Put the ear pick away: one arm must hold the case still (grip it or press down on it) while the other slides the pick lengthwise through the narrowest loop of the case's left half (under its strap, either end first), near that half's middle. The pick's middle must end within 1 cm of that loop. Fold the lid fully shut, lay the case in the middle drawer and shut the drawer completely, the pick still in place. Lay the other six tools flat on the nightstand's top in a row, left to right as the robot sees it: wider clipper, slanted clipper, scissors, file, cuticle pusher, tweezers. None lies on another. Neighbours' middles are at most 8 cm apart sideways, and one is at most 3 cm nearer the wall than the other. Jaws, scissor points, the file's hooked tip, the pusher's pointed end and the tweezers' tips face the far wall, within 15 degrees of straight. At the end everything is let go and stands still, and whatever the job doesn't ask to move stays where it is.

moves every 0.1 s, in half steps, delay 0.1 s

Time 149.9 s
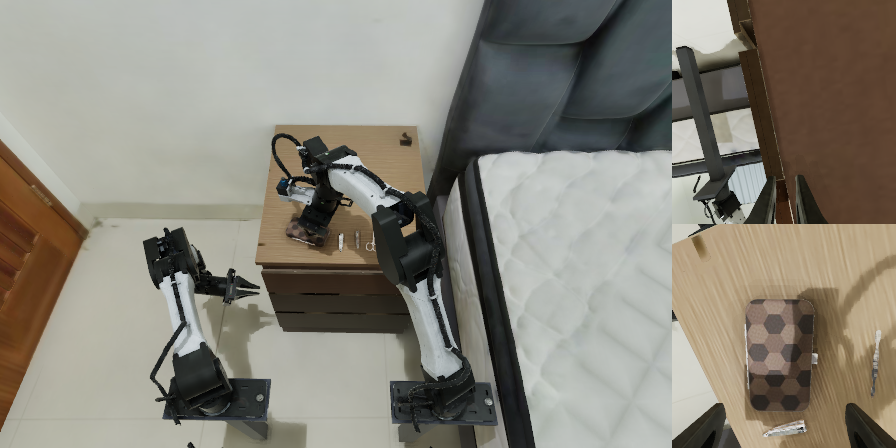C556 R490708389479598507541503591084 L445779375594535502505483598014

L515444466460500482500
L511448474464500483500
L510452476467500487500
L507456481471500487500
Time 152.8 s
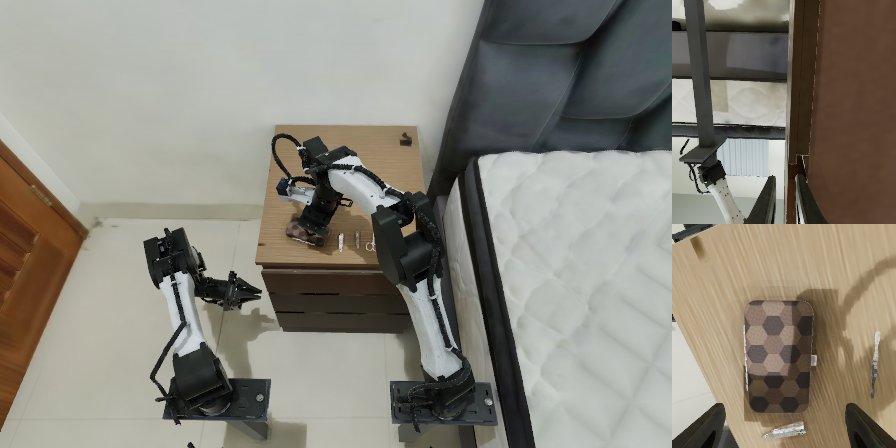C556 R490709389479598507541502591084 L448772370596527496503503600014

R498540492 L517502508504498501500
R498542492 L518504505
R496536493 L516504504
R496532495 L511504503
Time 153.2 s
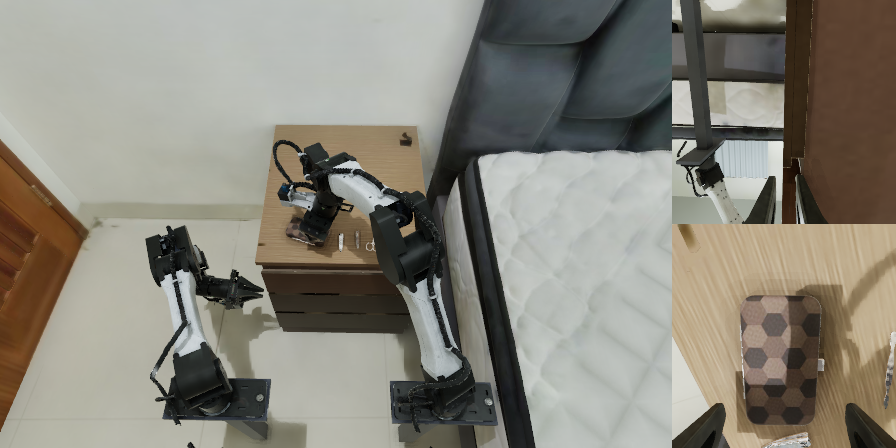C556 R490713388479598506541503591084 L449772371596527496503503600014

R496532495 L509502502
R498534494 L508500500
R498536492 L506500500
R498534492 L506500500
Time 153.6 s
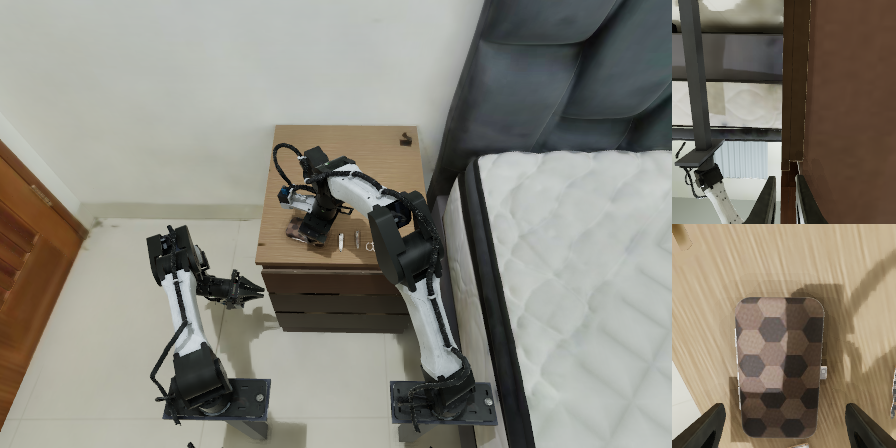C556 R490716389479598507541502591084 L450772371596527497503503600014

R498528492 L506502500
R498522492 L504500501
R500518492
R500516492
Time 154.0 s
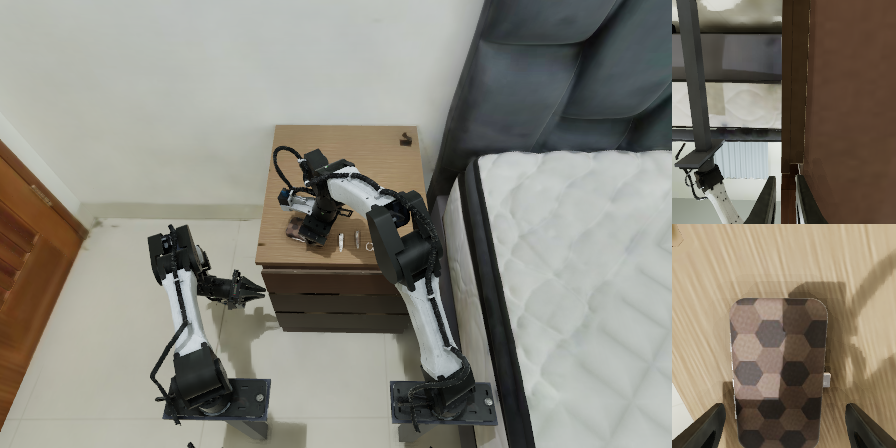C556 R489718389479597507541502591084 L451772371596527497503502600014

R501516489
R501516489
R502514491
R499506498
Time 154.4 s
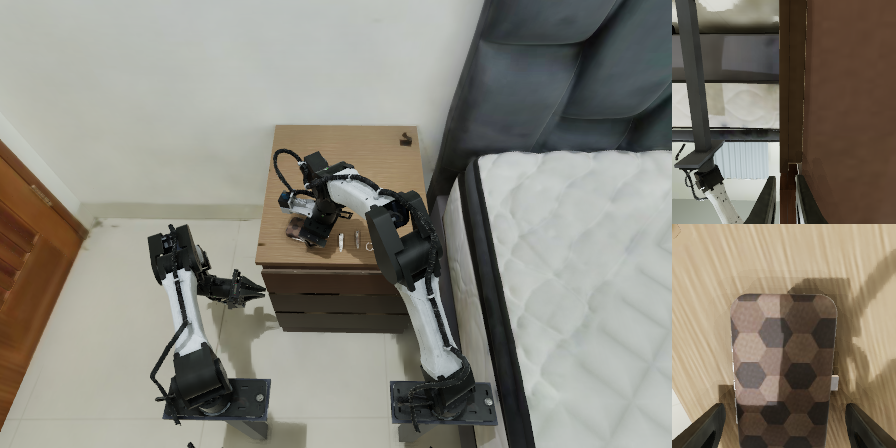C556 R490719388479598506541503591084 L451772372596527497503501600014

hold
hold
hold
hold
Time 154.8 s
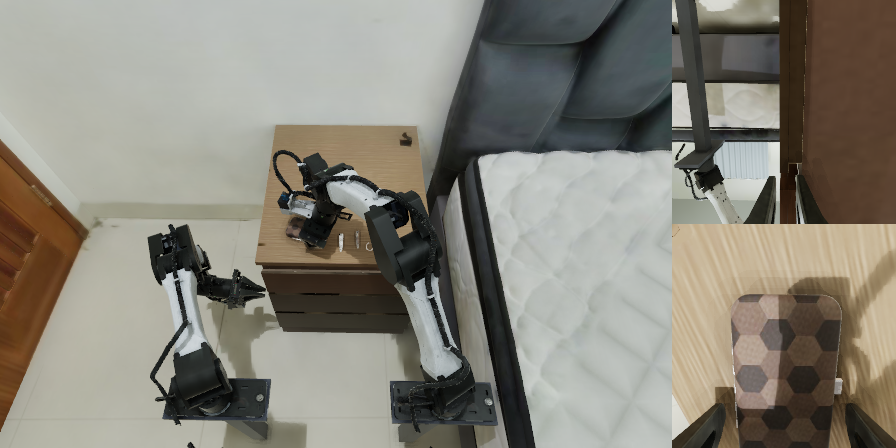C556 R489720388479598507541502591084 L451772372596527497503501600014

hold
R501500498499502498494 L504500499
R501500498499502498494 L508500498
R501500498499502498488 L510502499500502500500
R499500498500500500488 L513502501
R499498498500500500488 L513502502502504501500
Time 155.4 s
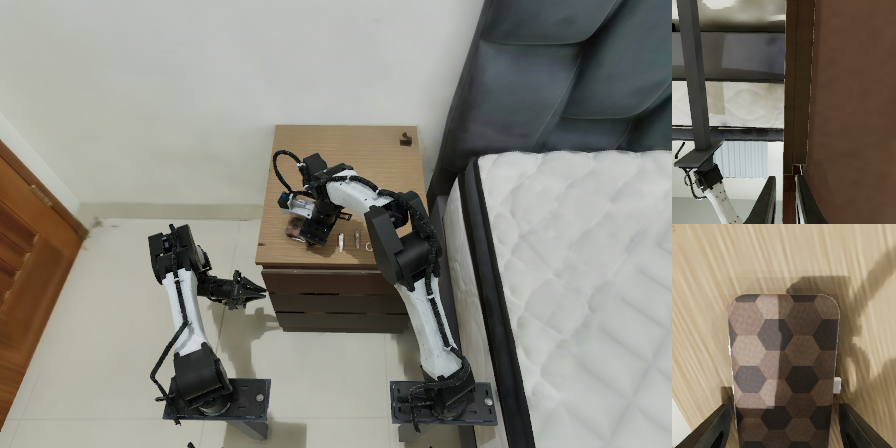C556 R489720388480598507542502591071 L451772371596527497503502600014

R499498498500500500488 L513502502
R500498500500500500488 L511500503502504501500
R500498500500500500488 L511500503502504501500
R500498500500500500488 L507500502
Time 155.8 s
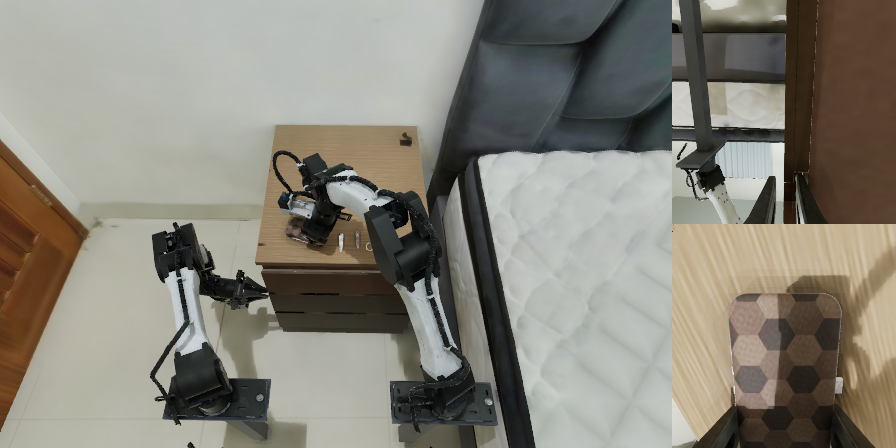C556 R489720388480598507542502591059 L453772371596527495505502600014

R500498500500500500494 L505502503
R500498500500500500494
R500498500500500500494
R500478500500500500504 L501502502500502500495
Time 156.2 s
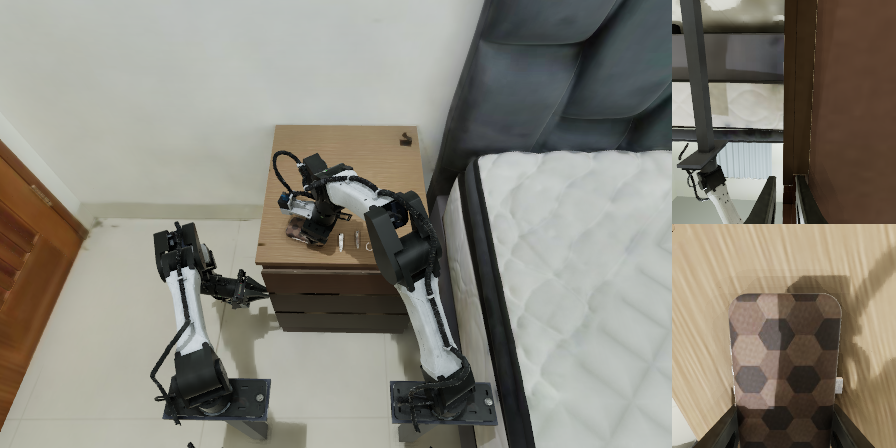C556 R489720388480598507542502591059 L454772371596528494506502600014

R500458500 L501502502500502500495
R500446500 L501502502502502499493
R499436502 L500502500500502500494
R497436505 L500502479500500500495
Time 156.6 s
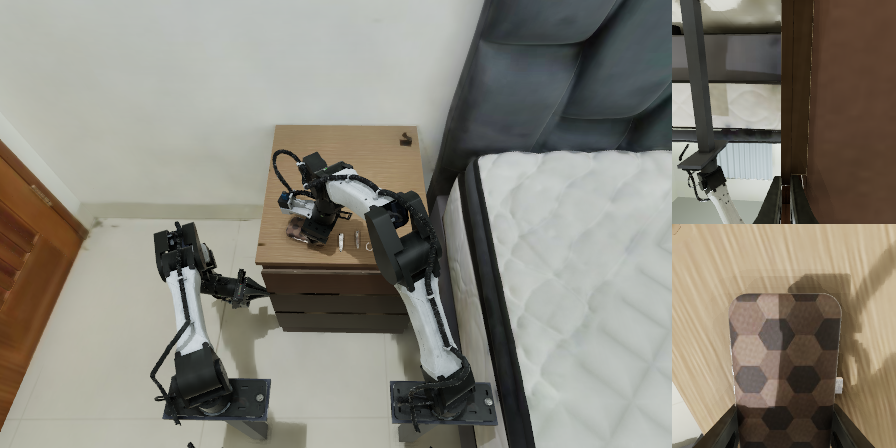C556 R490718387481598506542503591059 L454772371596528494506501600007

R497436505 L499502461500500500495
R497444503 L500502434500500500495
R497450505505500503500 L499502411500502500504
R502446485505498503500 L501502394
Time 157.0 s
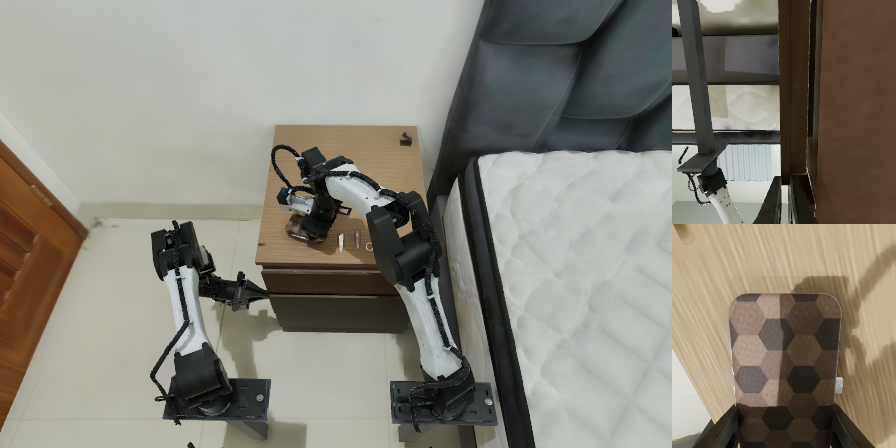C556 R490715387482598505542503591059 L454772368596528497504500600007

R505438467505496505500 L501500387498508499500
R510436439507490504500 L501500387498508499500
R513434421508484506500 L502500389498508499500
R505440446510484507500 L502500412498508499500
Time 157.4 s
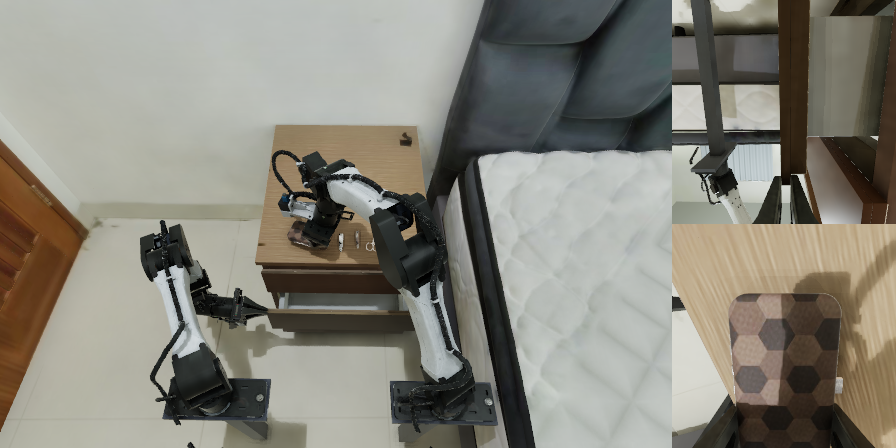C556 R492714379484599501540505591059 L454772355596528497503500600007

R501450454513480509500 L501498410498508501500
R500460450513478511500 L502498406498508501500
R503468453511480509500 L503498416498508501500
R500464448511476509500 L502498406498510499500
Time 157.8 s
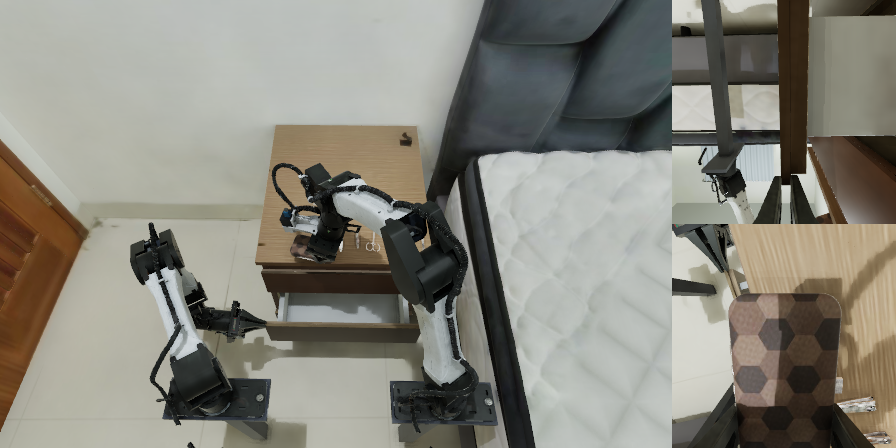C556 R495712368484599500534506594059 L453772346596528498502499600007

R496462449512474513500 L500498400498510499500
R496466457512478511500 L502498412498510499500
R498472449510476512500 L502496404498510499500
R497478447510476514500 L502496399498512499500
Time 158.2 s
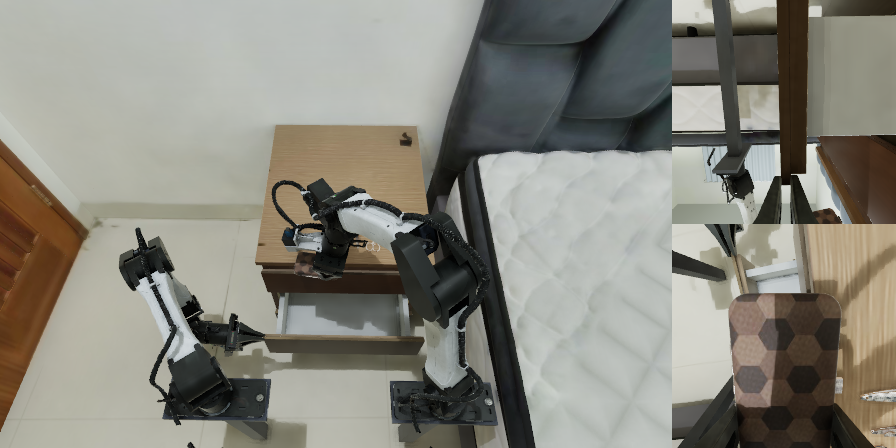C556 R497711359485599499525505597059 L453772337596528499502499600007

R497480453508478512500 L503496410498512499500
R494482458508480512500 L503496416497512497500
R489484468508484514500 L502496427497510497500
R492490465508486514500 L503496430497510497500
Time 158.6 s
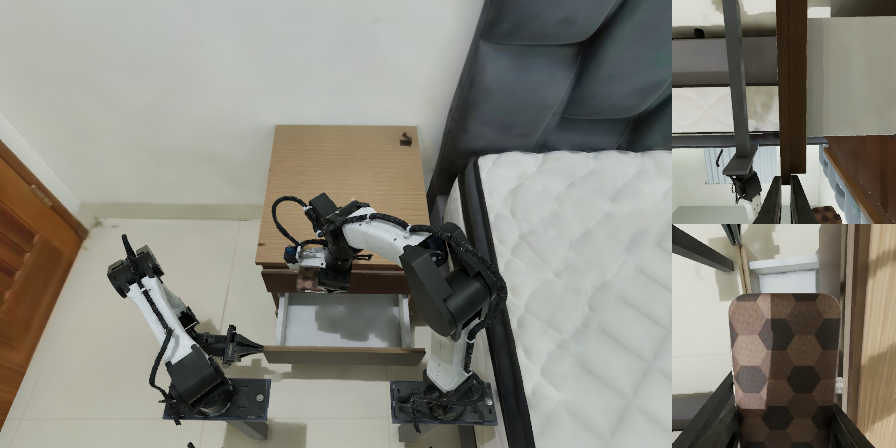C556 R499713350485599498517504598059 L453772330596529499502498600007

R491488467508486514500 L502496435497510497500
R485480484508488514500 L502496443497510497500
R482482495508492514500 L503496453497510497500
R483484499508494514500 L503496460497510497500
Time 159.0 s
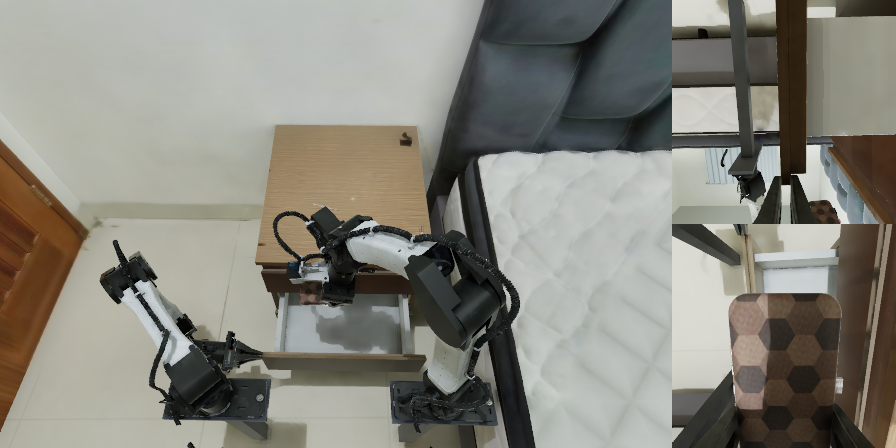C556 R501715344485599498513504599059 L453772326596529499502498600007

R486490496506494515500 L504496463497510497500
R486490494506494513500 L504496463497510497500
R484488496506494515500 L504494462497510497500
R482488497506496515500 L504496462497510497500
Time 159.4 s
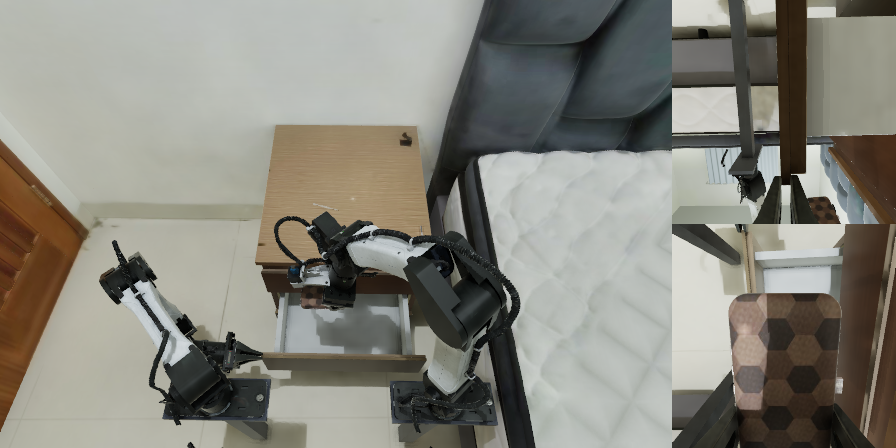C556 R501718343485599498512504599059 L453772326596529499502498600007

R483486499506496513500 L504496462497510497500
R482480501506496513500 L504496462497510497500
R481474506506496513500 L504496463497510497500
R483476505506496513500 L504496463497510497500
